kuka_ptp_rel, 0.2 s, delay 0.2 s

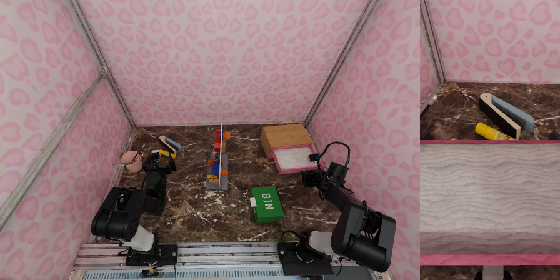R joints -28 74 31 -2 -25 -24, 317 -392 87, 75 7 -66, 10 -100 0, 14. L joints -7 89 15 75 -15 3, 375 301 172, 99 15 0, 15 -99 -5, 91. Camera -114 59 873, 64 1 -77, -1 -100 -2

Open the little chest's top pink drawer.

R: PTP_REL {A1 0.12, A2 0.01, A3 0.05, A4 0.01, A5 0.08, A6 0.09}
R: GRIP(5.3)
